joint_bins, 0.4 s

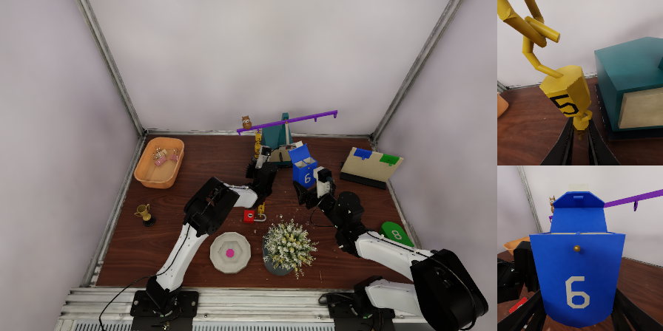R joints 24 71 22 44 -5 0, 345 -140 196, 88 47 -11, 47 -88 0, 70. L joints -40 136 84 35 -47 3, 526 20 81, 97 15 -21, 9 -96 -27, 18. Camera -147 63 894, 62 -1 -79, 0 -100 2

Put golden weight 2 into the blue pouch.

128 128 128 128 128 128 163 128 128 129 128 128 128 29
